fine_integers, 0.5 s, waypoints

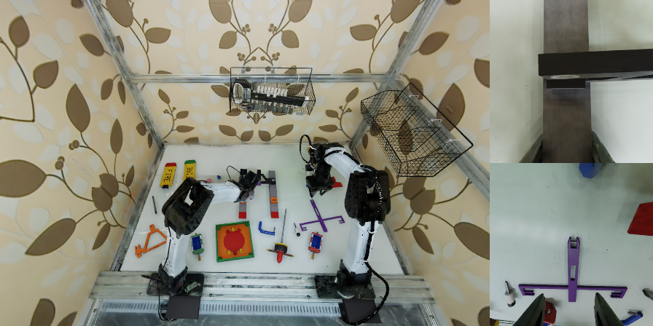R 350 -264 82, -18 -3 -98, 20 -98 -1, 42. L 385 67 17, 51 1 -86, -1 -100 -2, 34. Camera -124 31 871, 64 3 -77, 2 -100 -2
35004,-26359,8173,31032,3138,-2813,4248,38532,6695,1651,-30208,263,-8191,3421

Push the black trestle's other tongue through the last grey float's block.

35017,-26344,8176,31032,3134,-2817,4192,38604,6392,1569,-30273,249,-8153,5386
